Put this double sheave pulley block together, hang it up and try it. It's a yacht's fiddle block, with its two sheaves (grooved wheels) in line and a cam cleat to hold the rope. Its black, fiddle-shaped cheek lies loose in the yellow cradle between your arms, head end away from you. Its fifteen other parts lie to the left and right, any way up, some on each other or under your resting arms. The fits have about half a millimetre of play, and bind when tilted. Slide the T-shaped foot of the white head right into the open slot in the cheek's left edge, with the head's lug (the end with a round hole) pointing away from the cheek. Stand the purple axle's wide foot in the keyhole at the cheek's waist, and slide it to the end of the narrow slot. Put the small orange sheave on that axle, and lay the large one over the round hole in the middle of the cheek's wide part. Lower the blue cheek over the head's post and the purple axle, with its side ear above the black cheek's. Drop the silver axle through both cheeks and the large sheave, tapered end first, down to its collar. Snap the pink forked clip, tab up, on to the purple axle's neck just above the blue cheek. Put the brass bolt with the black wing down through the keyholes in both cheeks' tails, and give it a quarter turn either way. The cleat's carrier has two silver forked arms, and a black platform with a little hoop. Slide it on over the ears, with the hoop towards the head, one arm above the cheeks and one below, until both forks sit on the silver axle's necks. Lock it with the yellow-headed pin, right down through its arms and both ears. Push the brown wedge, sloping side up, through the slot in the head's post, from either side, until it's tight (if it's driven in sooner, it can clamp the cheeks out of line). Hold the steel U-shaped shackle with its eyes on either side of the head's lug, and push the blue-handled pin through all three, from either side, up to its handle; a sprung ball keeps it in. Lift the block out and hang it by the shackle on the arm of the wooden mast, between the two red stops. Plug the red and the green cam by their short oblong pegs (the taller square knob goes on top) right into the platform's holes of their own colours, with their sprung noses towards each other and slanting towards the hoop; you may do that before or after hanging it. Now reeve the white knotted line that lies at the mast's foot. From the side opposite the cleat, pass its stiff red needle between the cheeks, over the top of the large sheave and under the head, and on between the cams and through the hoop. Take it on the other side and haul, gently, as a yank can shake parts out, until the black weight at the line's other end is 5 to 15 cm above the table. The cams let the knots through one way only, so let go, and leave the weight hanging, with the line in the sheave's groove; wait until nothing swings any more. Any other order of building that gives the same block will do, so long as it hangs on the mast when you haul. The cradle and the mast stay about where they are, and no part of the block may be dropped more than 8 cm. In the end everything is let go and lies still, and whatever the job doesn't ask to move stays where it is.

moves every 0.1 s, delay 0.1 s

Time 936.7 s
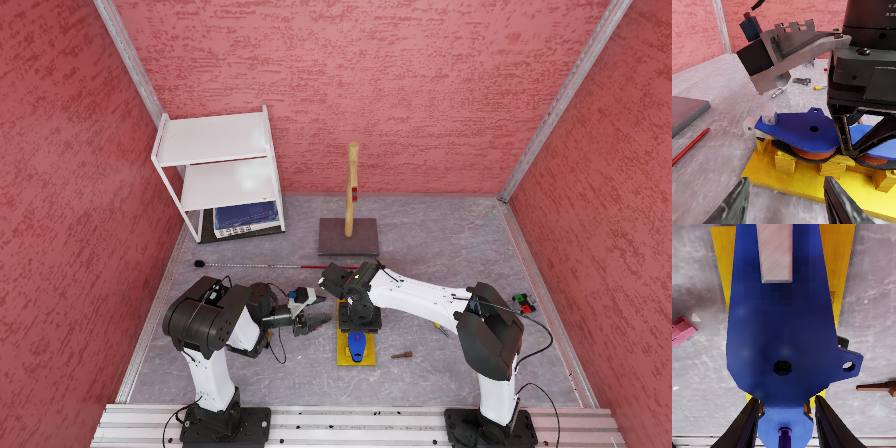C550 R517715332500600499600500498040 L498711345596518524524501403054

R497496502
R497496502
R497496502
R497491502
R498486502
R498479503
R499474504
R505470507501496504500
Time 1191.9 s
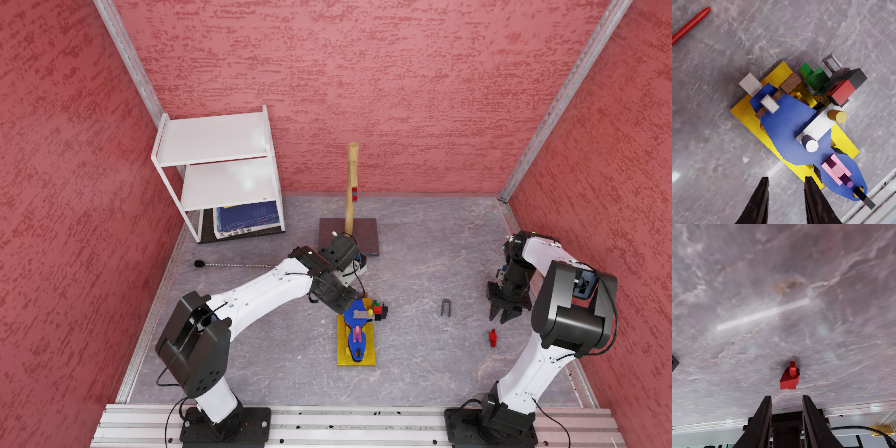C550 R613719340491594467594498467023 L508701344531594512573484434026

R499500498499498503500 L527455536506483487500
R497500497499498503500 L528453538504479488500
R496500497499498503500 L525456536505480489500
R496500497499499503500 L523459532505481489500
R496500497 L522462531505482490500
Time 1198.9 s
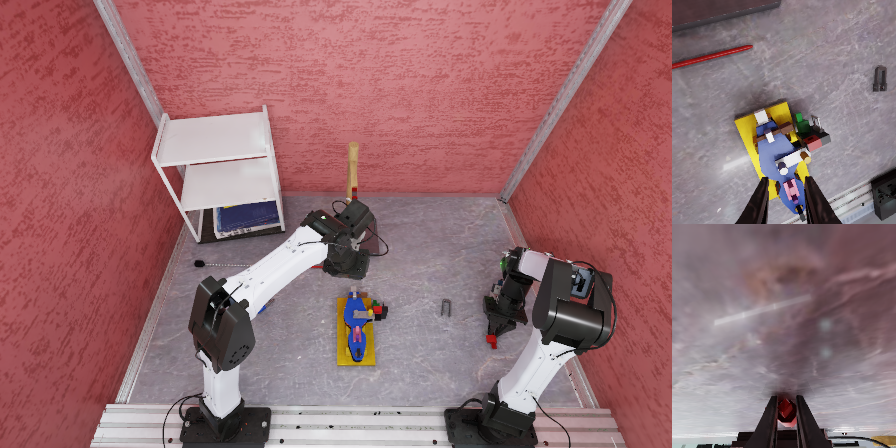C550 R612729334489593464595499470014 L516686356530594515592475470026

R499500503501501501487
R499500503
R499500503
R499500503
R500500502
R500500502
R500500502
R500500502
R500500502
R499500502
R499500502
R500500502
R500500502
R500500502
R499500502501500500514
R500500502501500500510
R500500502501500500508
R503501501
R504501501
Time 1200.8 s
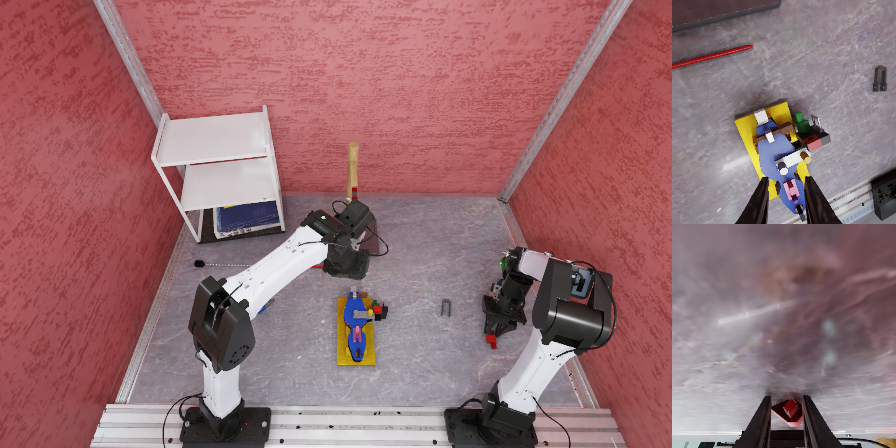C550 R611729335487593465595502469023 L516686356530594515592475470026

R504501501
R504492504
R505483507
R505475509
R502468501496500500500
R499464491492500501500
R496462483489500502500
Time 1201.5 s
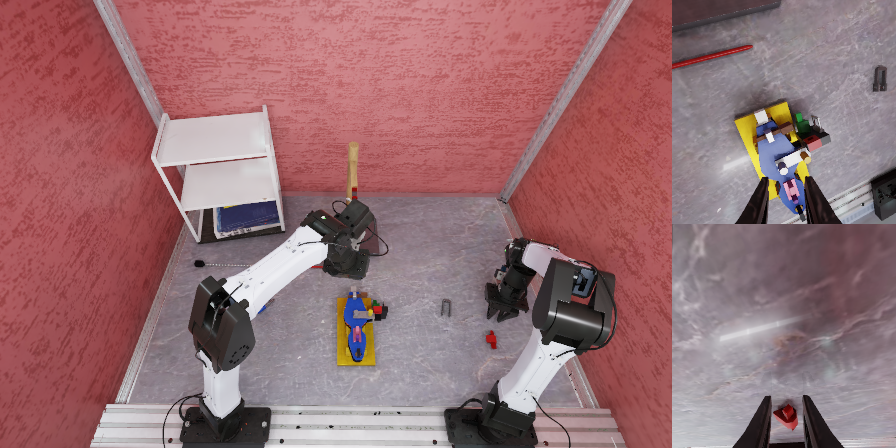C550 R615725345491597476595501469023 L516686356530594515592475470026

R494469478488500503500
R493476473487500503500
R492482471487500503500
R492484472488500503500
R493484474489500503500
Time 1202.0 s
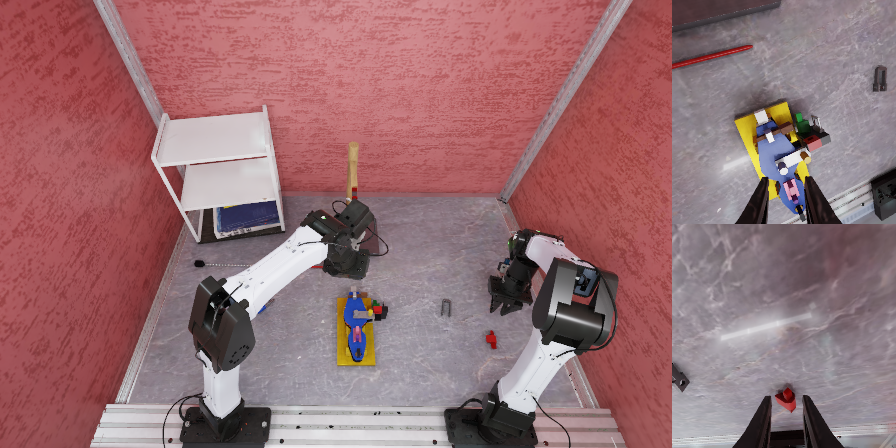C550 R615720347491597476595501469023 L516686356530594515592475470026

R494485475489500502500
R494485477490500502500
R494487480492500502500
R495489483493500502500
R496493486494500502500
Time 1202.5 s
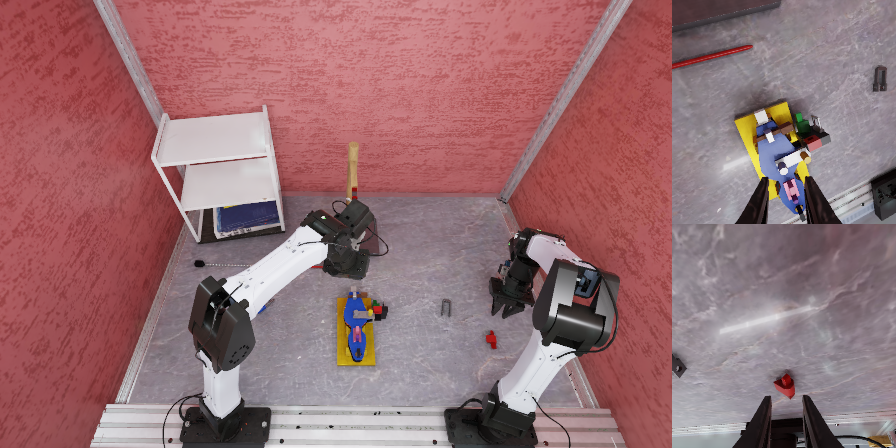C550 R614718343490595471595500469023 L516686356530594515592475470026

R497497490495500501500
R498499494497500501500
R499500497
hold
hold
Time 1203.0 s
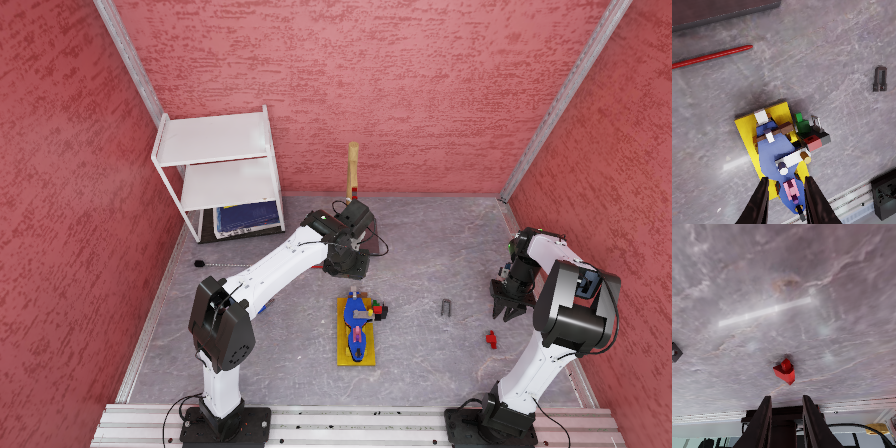C550 R614716340489594467595500469023 L516686356530594515592475470026

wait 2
R498507498500497500500
R497512495500494500500
R497517492500492500500
R496520492501490500500
R497519496502490500500
R498518498503490500500
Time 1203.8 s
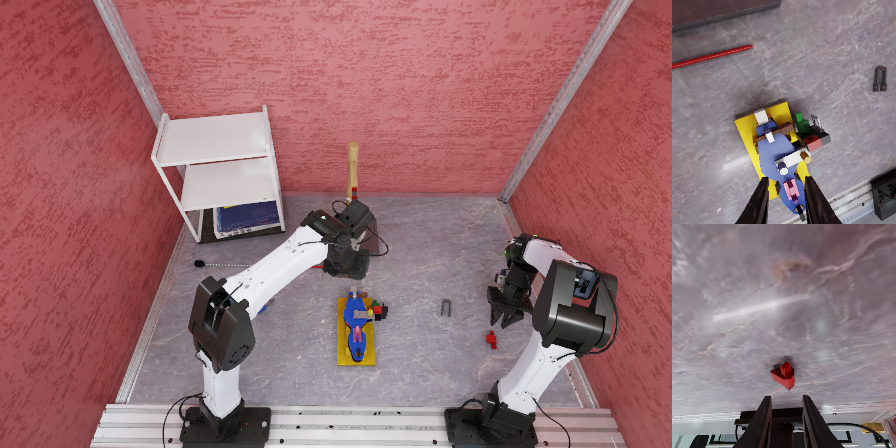C550 R612720337490593464596500474023 L516686356530594515592475470026

R500516500503492500500
R500516499503494500500
R500514500503495499500
R499514499502496500500
R499512500502497500500
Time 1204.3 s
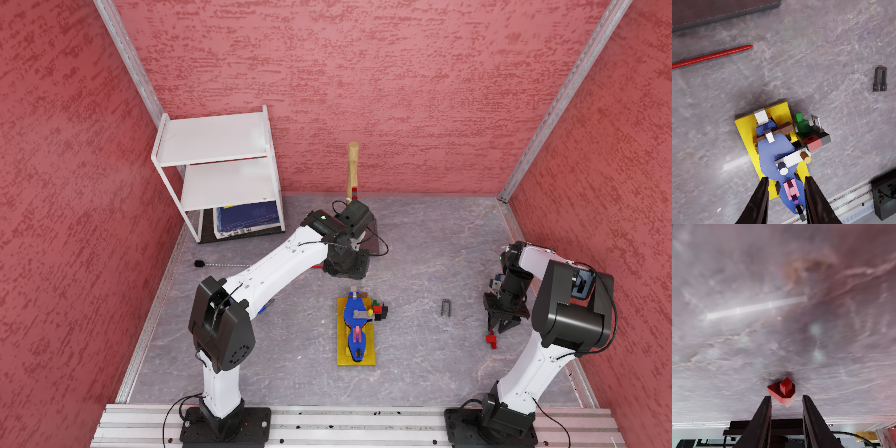C550 R612725335492593464598500479023 L516686356530594515592475470026

R500512500502497500500
R500513498
R500512498
R501510498
R501508499
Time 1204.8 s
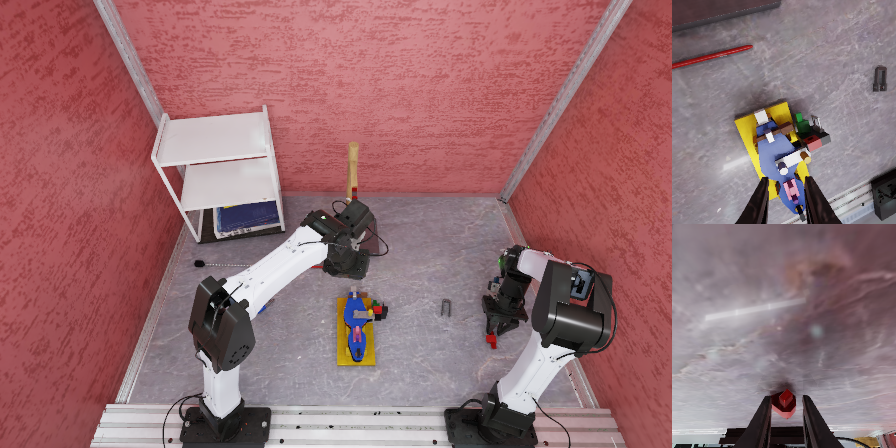C550 R612727335493593465598500480023 L516686356530594515592475470026

R500507499
R500507499
R500506498
R500506498
R500505498
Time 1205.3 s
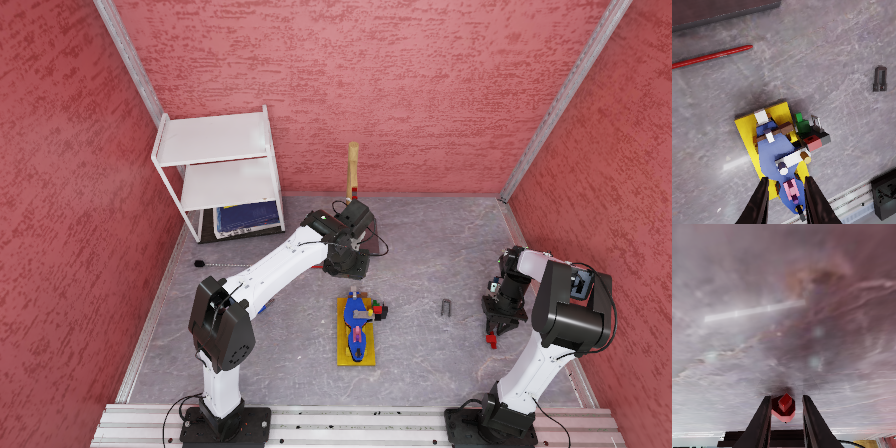C550 R612728335493594466598500481023 L516686356530594515592475470026

R500504500
R500503500
R500502499
R500502498
R500501499
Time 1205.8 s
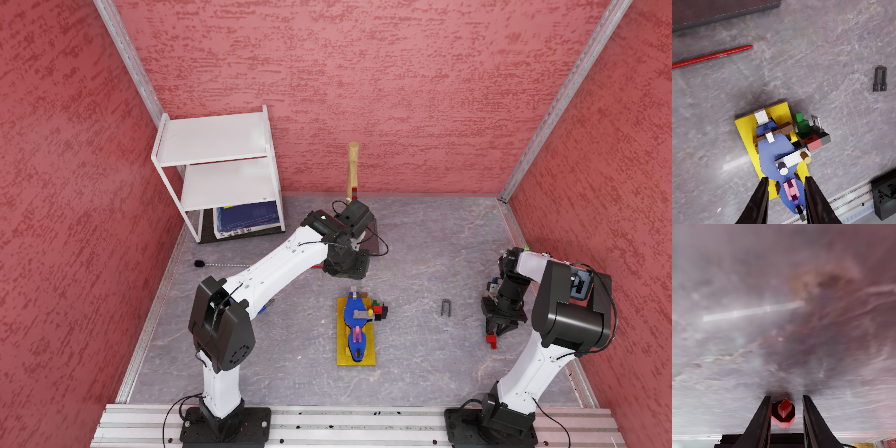C550 R612729335494594466598500482023 L516686356530594515592475470026

hold
R499501499499501500476
R499500499499501500476
R499500500499501500491
R499500500499501500491
R499500500500501500491
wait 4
R496489501
R493478503
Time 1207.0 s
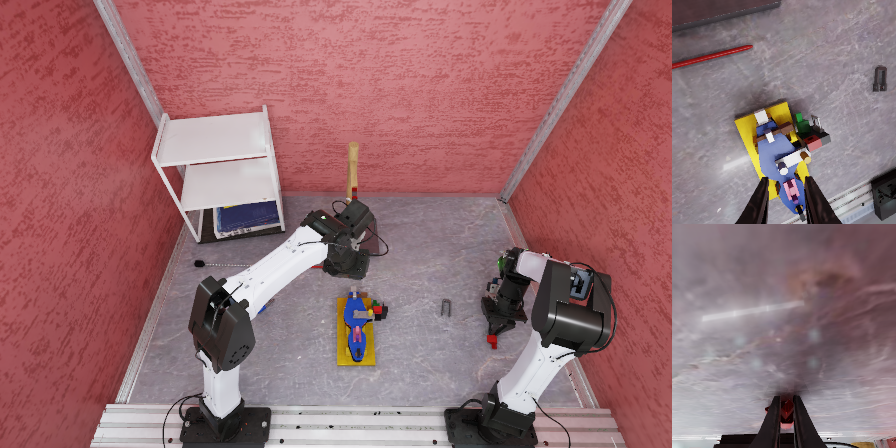C550 R612729335494594466598500482009 L516686356530594515592475470026

R491467504
R491458506
R494465504
R495474501
R496484498
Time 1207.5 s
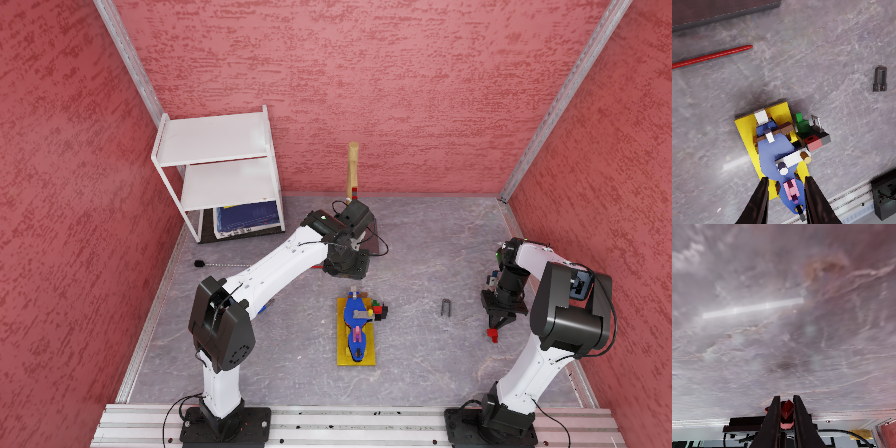C550 R610721336495593464598499482009 L516686356530594515592475470026

R497487499
R498488501
R498489502
R498490503
R499493503
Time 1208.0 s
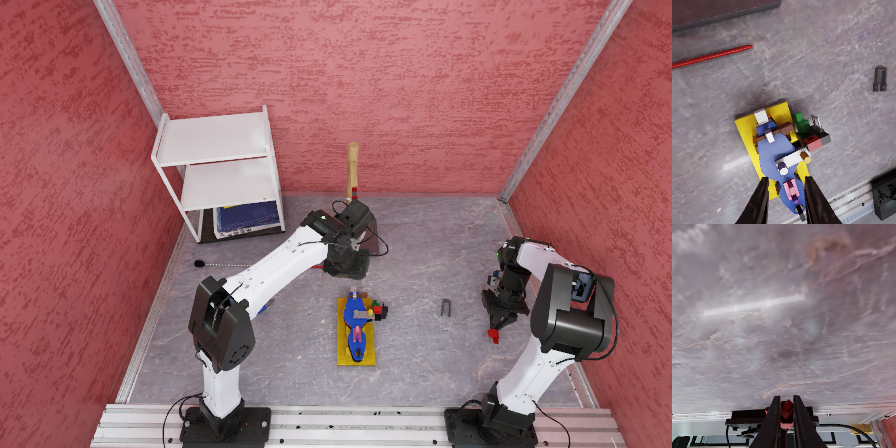C550 R610719335494593464598499482009 L516686356530594515592475470026

R500496503
hold
hold
hold
hold
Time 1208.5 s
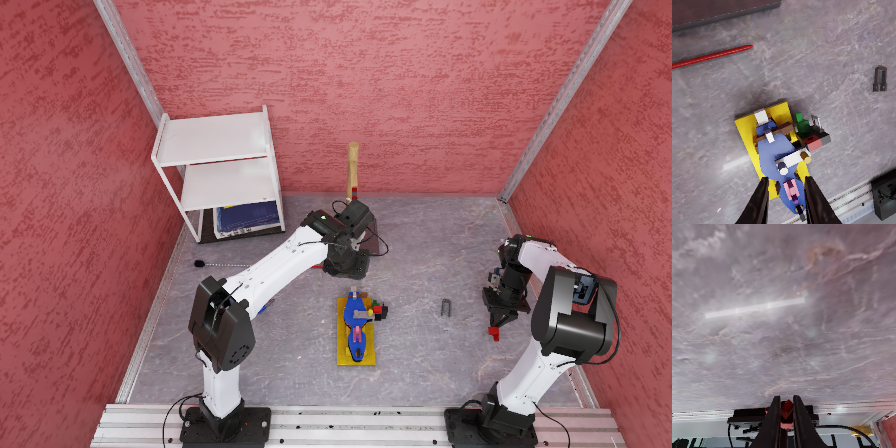C550 R609718336494594466598499482009 L516686356530594515592475470026

R496502499502492500491
R491502499504484500491
R487503498506477500491
R486505498506474500491
R488507499507472500491
R491508501507472499491
R491508501507471498491
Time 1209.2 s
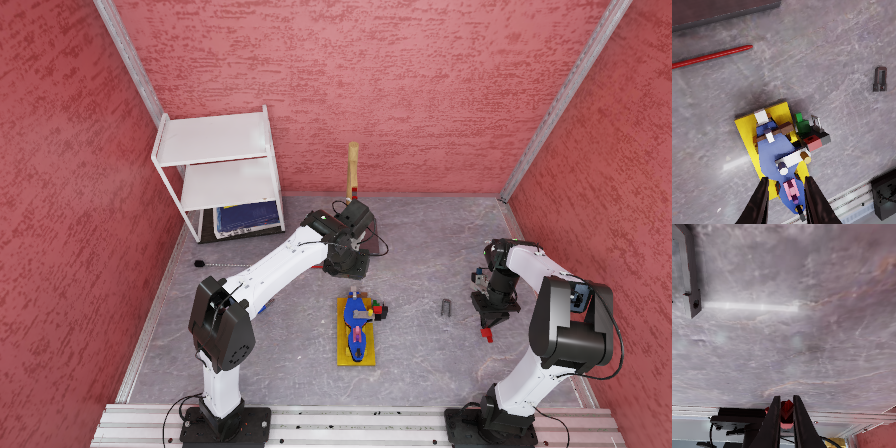C550 R602717335501596472599502511009 L516686356530594515592475470026

R492507502508471498491
R492507502508471497491
R492507502507471497491
R492507504507471497491
R491508504507471497491
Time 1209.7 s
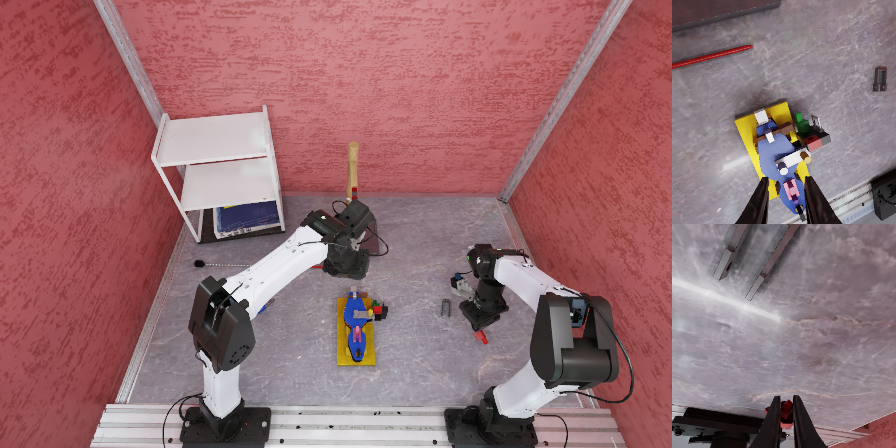C550 R596718334510598481590499544009 L516686356530594515592475470026

R491508503507471497491
R491507503507471497491
R491507504507471497491
R491507505508472497491
R491507505508472496491
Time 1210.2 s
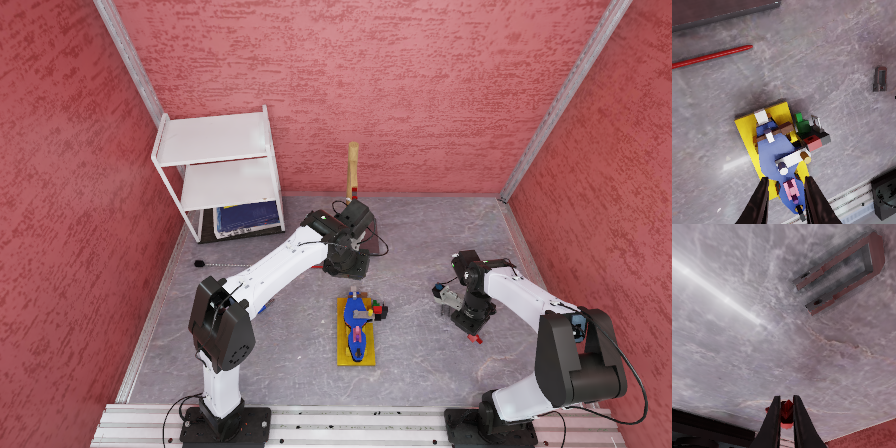C550 R590719333515599492569495572009 L516686356530594515592475470026

R490506505508472496491
R490506506508471496491
R489507506507471496491
R489507506507472495491
R489506506508472495491
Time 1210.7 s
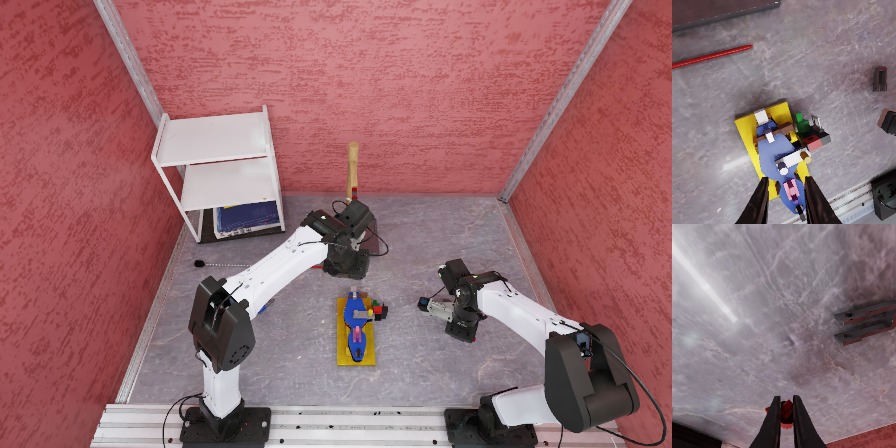C550 R585720333518598504544488589009 L516686356530594515592475470026

R489506506508472495491
R489505506509472495491
R488505507509472495491
R487505507509472495491
R487505508509473495491
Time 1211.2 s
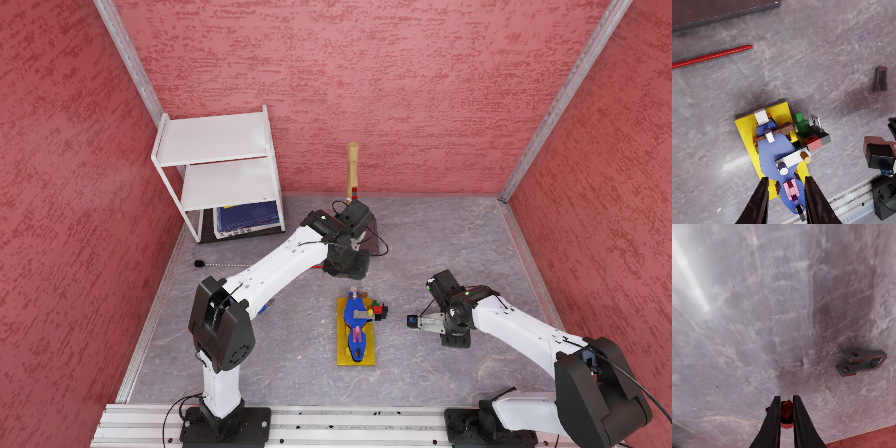C550 R579721332518597517511481598009 L516686356530594515592475470026

R486505508509473494491
R486505508509473494491
R485505507510473494491
R485504508511473494491
R485504508511473494491
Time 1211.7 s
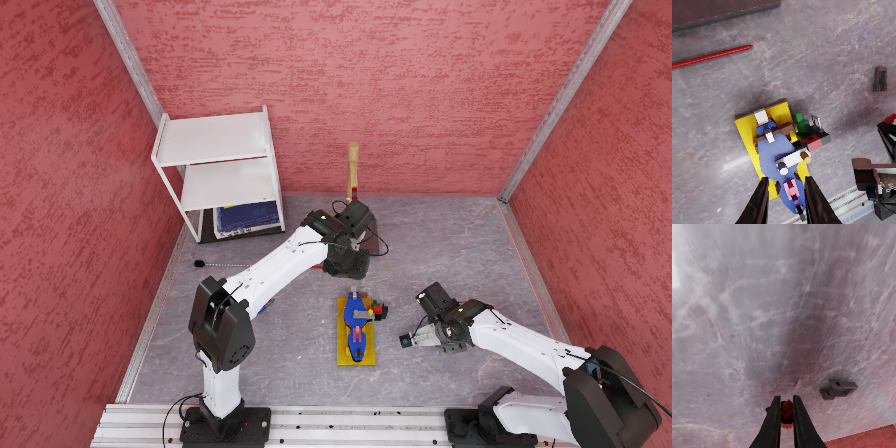C550 R572722331514594530473474593009 L516686356530594515592475470026

R485503508511474494491
R485503509511475494491
R487504509510478495491
R488505509510481496491
R492509509508487497491
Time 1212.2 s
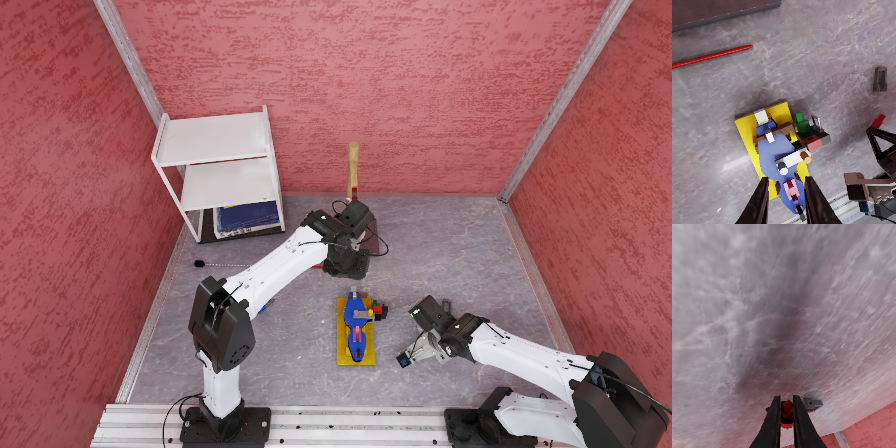C550 R567723331509591540448470580009 L516686356530594515592475470026

R495510508507492498491
R497511509506496498491
R499512507505497498491
R499512507505498499491
R500511506504498499491
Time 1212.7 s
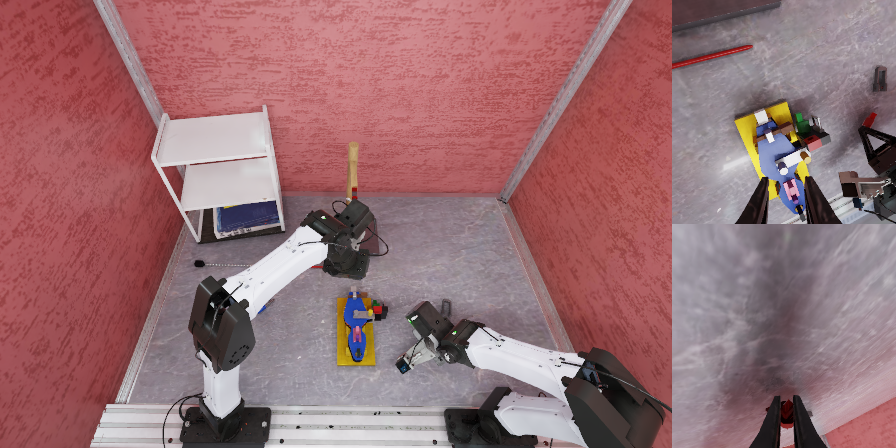C550 R565727331507590543441469574009 L516686356530594515592475470026

R500509506504499499491
R500509506504499499491
R500508505504499499491
R501506505504499499491
R501504505504499499491
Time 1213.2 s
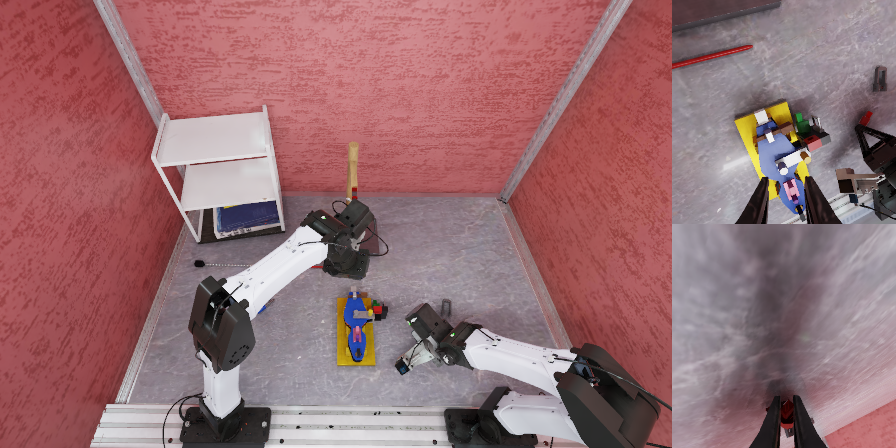C550 R565728332506590544440468574009 L516686356530594515592475470026

R501504505503499499491
R502504504503499498491
R502504504503499498491
R502503504503500498491
R502503502
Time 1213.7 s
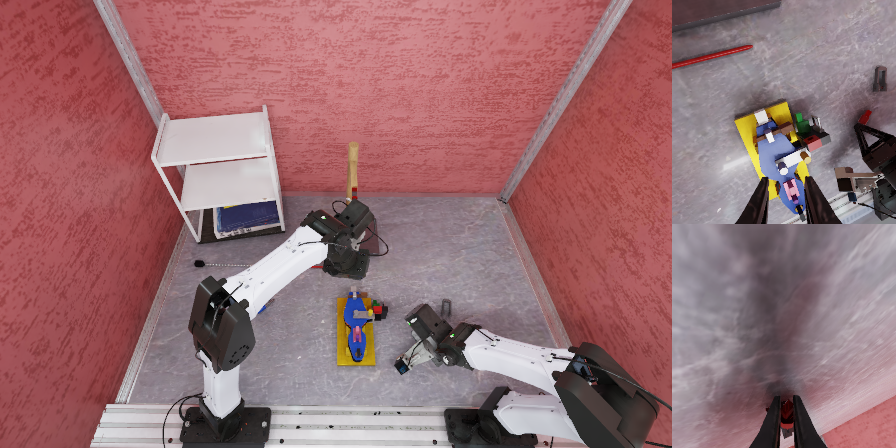C550 R565729333506588546440466572009 L516686356530594515592475470026

R502503500
R502504498
R502504497
R502503496
R502504496
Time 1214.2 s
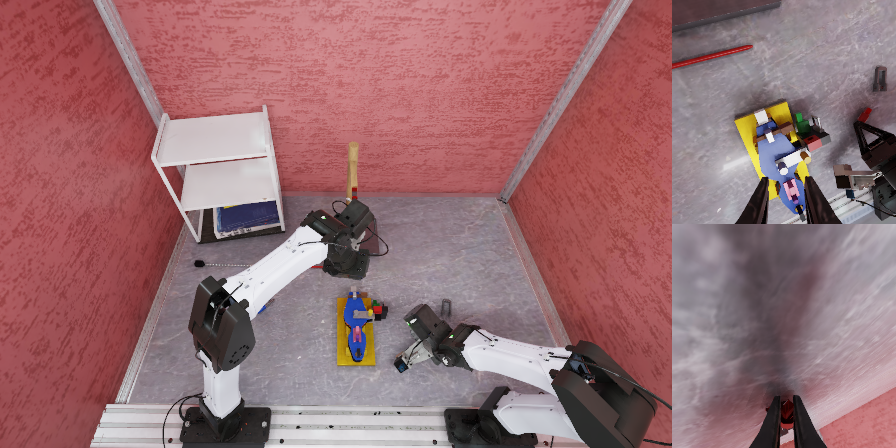C550 R565728334507587548440465572009 L516686356530594515592475470026

R502504496
R502503497
R503502498499501500491
R501502499
R500501500500500500491
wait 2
R500501499499500500514
hold
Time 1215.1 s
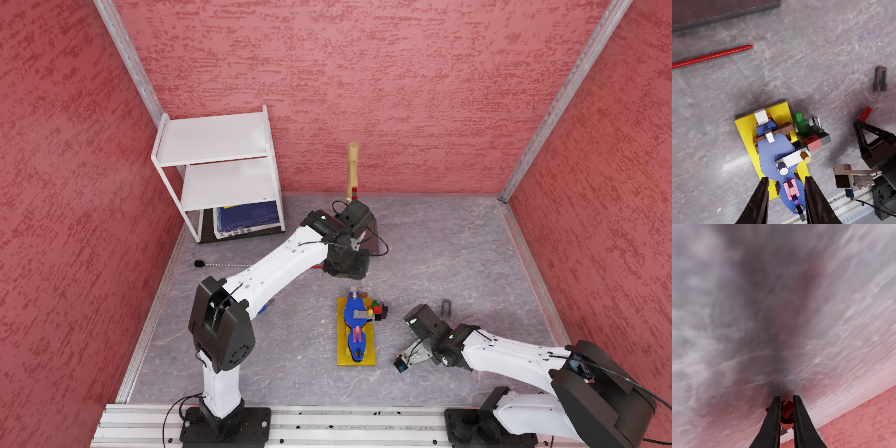C550 R565728335507587549440464571010 L516686356530594515592475470026

R501501498
R503503496498500499489
R503503496498500499488
R502502496498500499493
R501501497
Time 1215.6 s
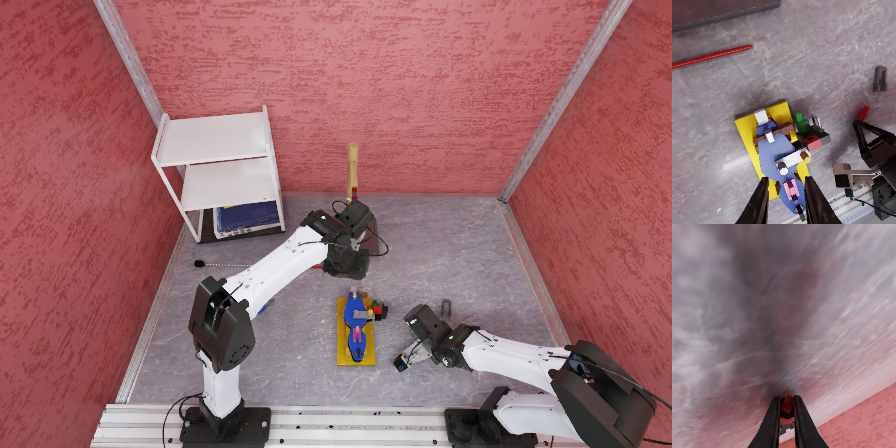C550 R565728335507586550440464571010 L516686356530594515592475470026

R501501497
R500501498
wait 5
R501500499499500500506
R501500499499500500506
hold
R502501498
R502501498
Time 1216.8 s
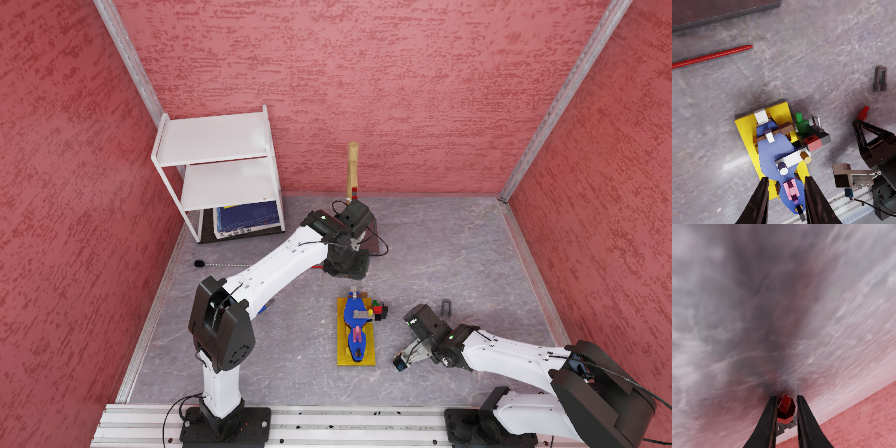C550 R564728335506586551440463571015 L516686356530594515592475470026

R502501498
R501497495
R500493493
R500488492
R498482493
R493472494503501503500
R488462496506501505500
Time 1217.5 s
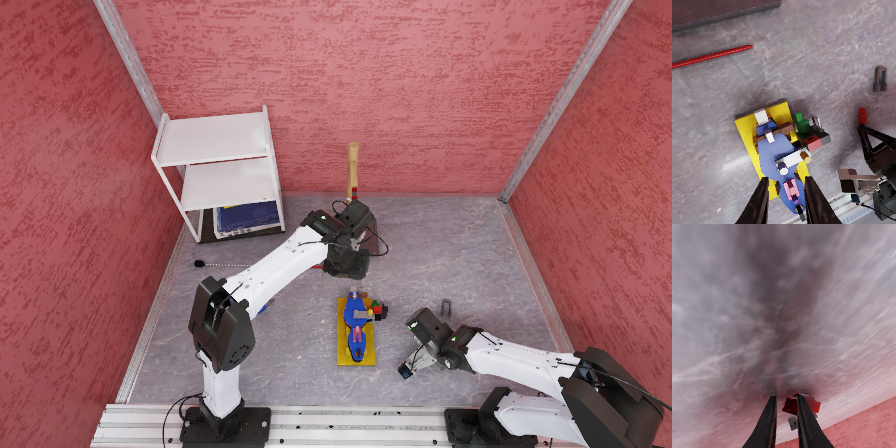C550 R567728329510589544437472572015 L516686356530594515592475470026

R487466503507502506500
R489475508507503505500
R492484511507504504500
R491487513508503504500
R488485516509502506500
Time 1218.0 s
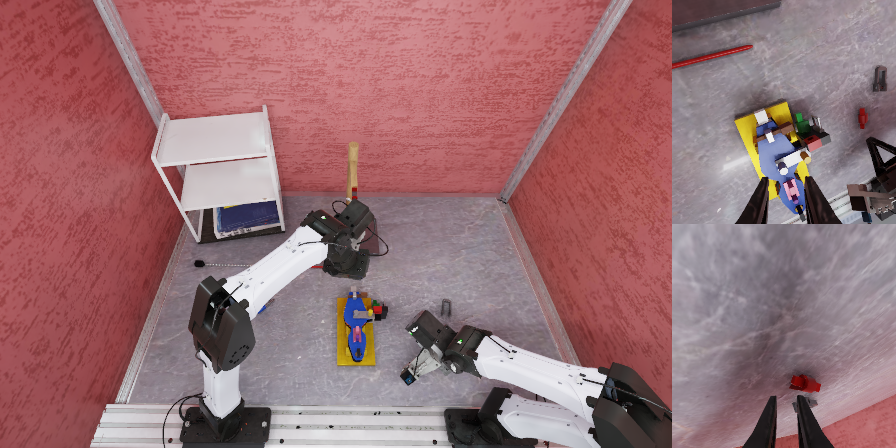C550 R567722325510590542437474573015 L516686356530594515592475470026

R488485517510502506500
R488486516509502506500
R490488513507501505500
R493492509505501504500
R496496505503500502500
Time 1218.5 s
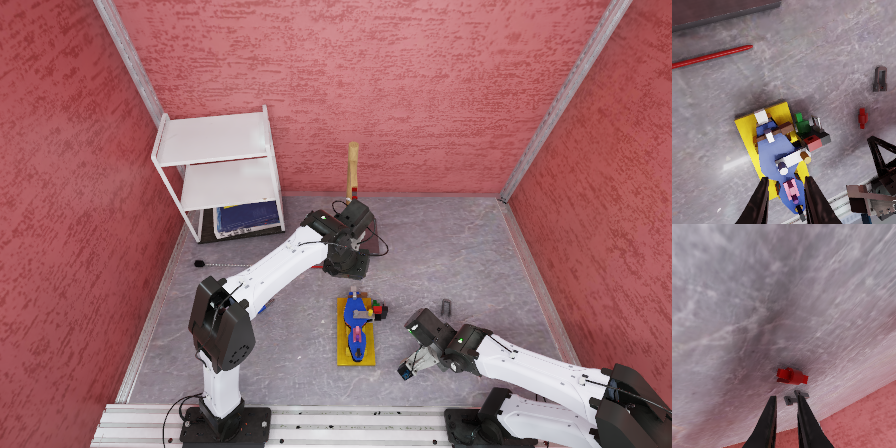C550 R564719328508588547439466572015 L516686356530594515592475470026

R498499502
hold
hold
hold
hold
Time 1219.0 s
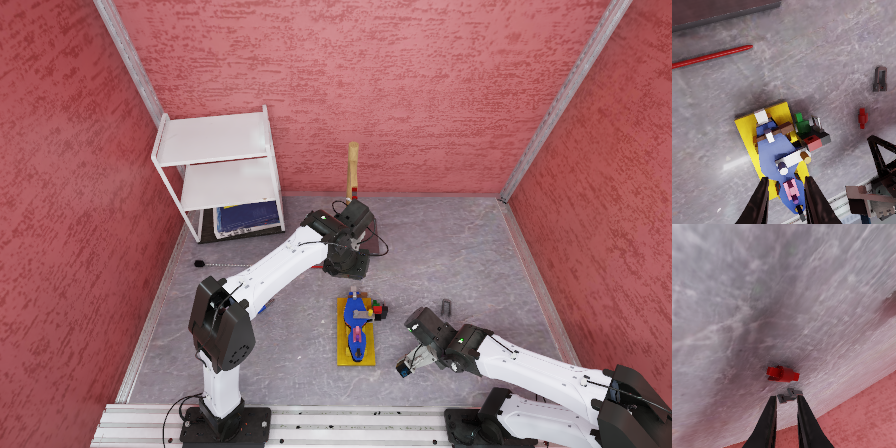C550 R564719329507587549440464571015 L516686356530594515592475470026

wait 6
R502501500498505502515 L503509489499500501500
R503501502498510504515 L505519477499499503500
R503500503497514506508 L507526467498498503500
R502500502497512505500 L507512474
R502500502496513507500 L508504479503497499484
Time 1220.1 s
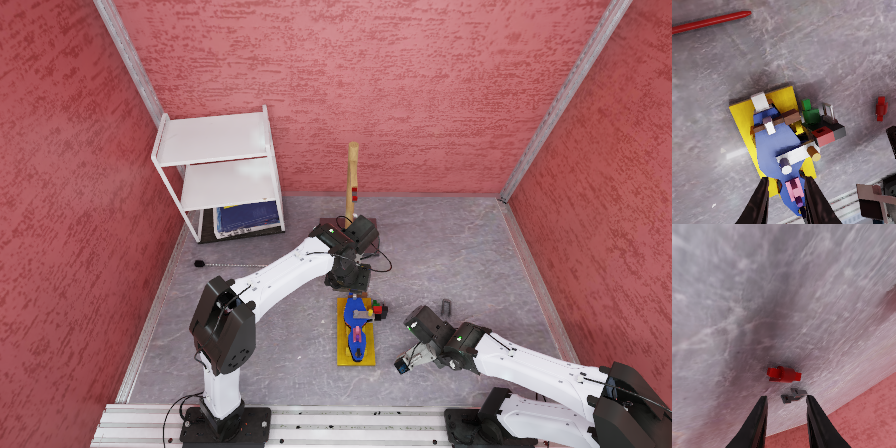C550 R564719330508587548446463576029 L516696349524597509593479471026

R502501500496515508500 L508505480505496499484
R502501500495516508500 L505509478504496500491
R501500501495519509500 L506515475503497501500
R502500501494522510500 L506516478503497500500
R503500502494524511500 L504518487504497499500
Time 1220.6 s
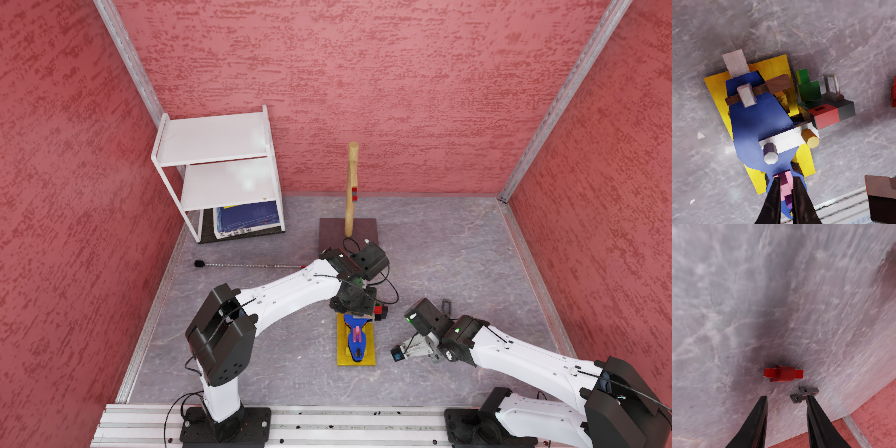C550 R565718332510590543467462586029 L518705338520597509595483473009

R503501501494525511500 L504518493504497498500
R503502500494526511500 L504507501505497497500
R502502500494526511500 L504498504505498497500
R503501500494527511500 L504493503504499497500
R503501500494527511500 L503493501503500498500
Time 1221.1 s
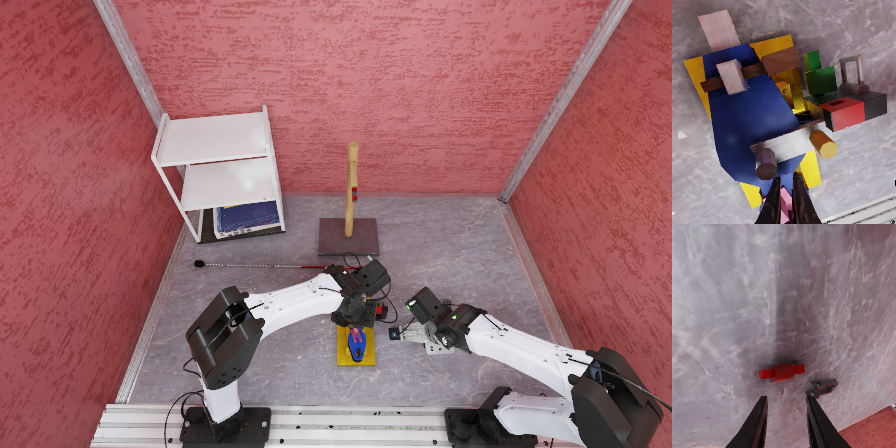C550 R566718334511592538497463593029 L518711336520597511595483475009

R502501500494527511500 L501494500
R502501500494527510500 L500494499
R502501500494527510500 L500494499
R502501500494528510500 L500495499
R502501500494528510500 L499497499
